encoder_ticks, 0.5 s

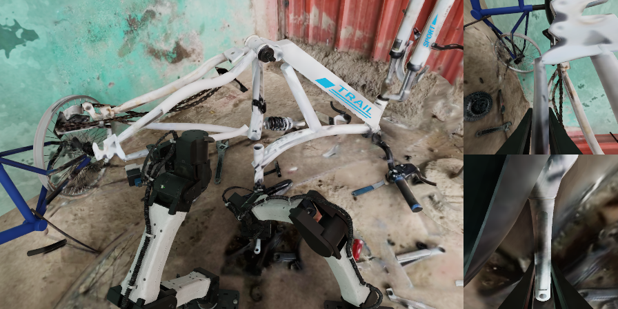R joints 56 118 80 -46 7 54, 239 89 14, 16 1 -99, 3 -100 -1, 22. L joints -19 60 91 -54 -77 -94, 211 332 490, 51 86 -8, 30 -8 95, 22. Camera -249 -10 964, 68 19 -71, 14 -98 -13
2688,3393,2959,1521,2129,2664,22,1828,2727,3086,1436,1166,974,22

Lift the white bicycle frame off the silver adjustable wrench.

2688,3393,2959,1521,2129,2664,11,1778,2771,3150,1465,1191,990,11
